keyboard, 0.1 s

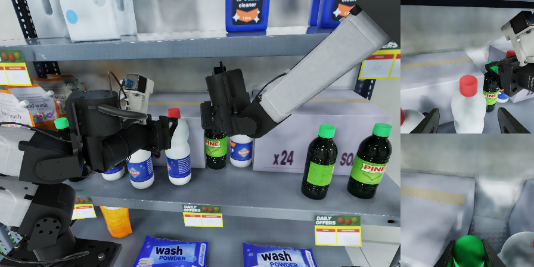R 35 224 608, -12 22 97, 99 0 12, 31. L -98 198 487, 41 6 91, 91 1 -41, 69. Camera 410, -2 43 90, 100 4 0

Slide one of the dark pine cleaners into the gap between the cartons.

R> f1 w5 x31
